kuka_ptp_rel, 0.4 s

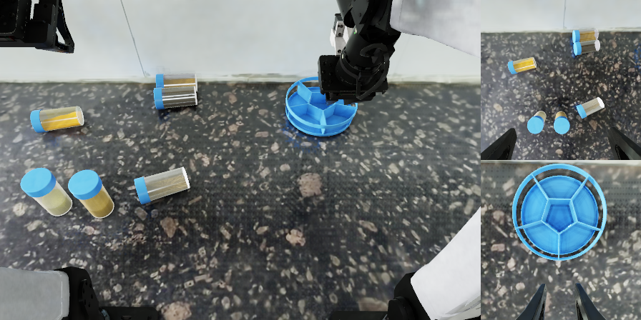R joints 11 96 77 -53 3 10, 371 -166 122, 32 1 -95, 2 -100 -1, 30. L joints 12 76 97 -83 7 11, 275 269 302, 48 -2 -87, -1 -100 2, 95. Camera -78 -1 547, 59 2 -81, 2 -100 -1

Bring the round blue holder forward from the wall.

R: PTP_REL {A1 0.20, A2 2.44, A3 -1.93, A4 4.38, A5 0.07, A6 0.18}
R: GRIP(29.6)
